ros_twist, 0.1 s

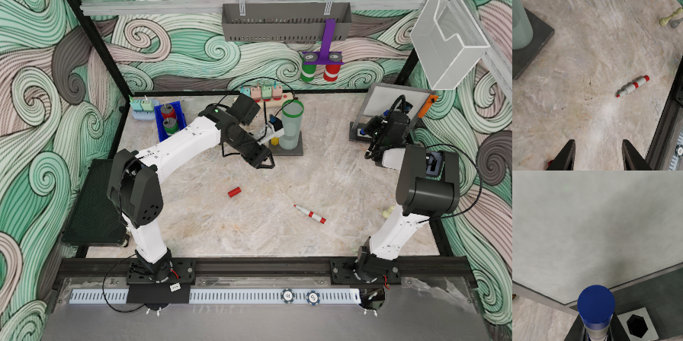R 488 -413 124, 90 -20 -38, -35 -85 -39, 17. L 288 -18 172, -1 -58 -81, -81 -47 34, 41. Camera -157 2 876, 51 2 -86, 0 -100 -2

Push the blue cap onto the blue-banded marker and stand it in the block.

right_twist: {linear: {x: 0.001, y: -0.001, z: -0.058}, angular: {x: 0.04, y: 0.12, z: 0.00}}
right_gripper: {position: 0.000}
left_twist: {linear: {x: 0.000, y: 0.000, z: 0.000}, angular: {x: 0.00, y: 0.00, z: 0.00}}
left_gripper: {position: 0.042}
